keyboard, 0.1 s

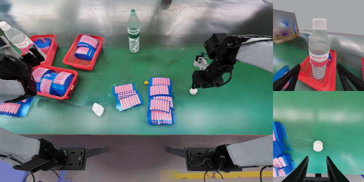R 288 490 242, 1 100 -2, 100 -1 4, 46. L -525 408 388, -43 10 90, 90 -1 43, 94. Camera 553, -1 91 41, 100 1 0

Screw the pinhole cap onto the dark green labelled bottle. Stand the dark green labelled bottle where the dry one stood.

L> d11 r3 s4 e1
